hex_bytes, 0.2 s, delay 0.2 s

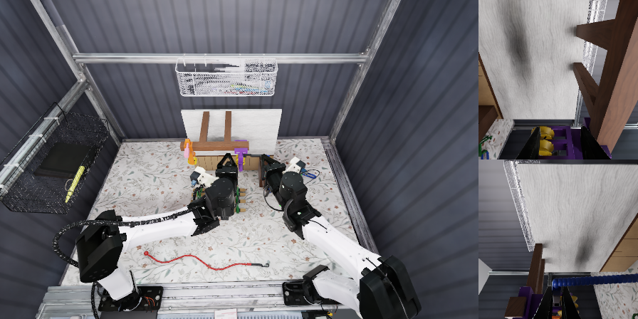R 85 589 495, -33 2 94, 0 100 -2, 8. L -37 583 480, 3 0 100, 0 -100 0, 36. Camera 891, 0 77 64, 100 0 0

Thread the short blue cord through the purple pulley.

7B6801814800800800FFF8008008008008008009B9
